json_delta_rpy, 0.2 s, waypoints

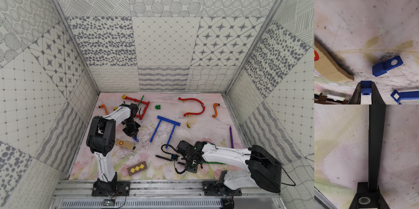R 109 -143 19, -1 -1 -100, 96 -29 0, 27. L 293 206 44, -21 -10 -97, 69 -72 -8, 16. Camera -118 57 881, 64 -1 -77, 0 -100 0

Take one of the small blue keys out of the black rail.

{"right": {"grip": 0.00}, "left": {"position": {"x": 30.0, "y": 32.8, "z": 5.2}, "rotation": {"roll": 1.7, "pitch": -6.4, "yaw": 13.0}, "grip": 0.00}}
